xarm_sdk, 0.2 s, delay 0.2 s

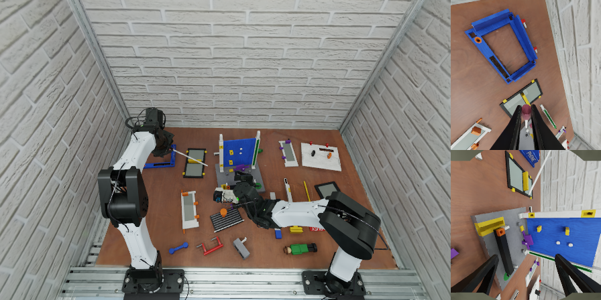R 332 19 109, 84 27 -47, 50 -5 87, 88. L 482 321 157, 49 1 -87, 80 -40 45, 13. Camera -121 68 897, 62 0 -78, 1 -100 1
right.set_servo_cartesian([331.9, 19.2, 109.2, 118.5, -9.9, 102.4])
right.set_gripper_position(841)
left.set_servo_cartesian([482.3, 320.7, 156.7, 152.9, -11.6, 69.5])
left.set_gripper_position(126)

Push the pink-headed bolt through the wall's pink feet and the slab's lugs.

right.set_servo_cartesian([331.9, 19.2, 109.4, 118.5, -9.9, 102.3])
right.set_gripper_position(850)
left.set_servo_cartesian([454.0, 308.8, 107.0, 159.2, 3.3, 72.5])
left.set_gripper_position(0)
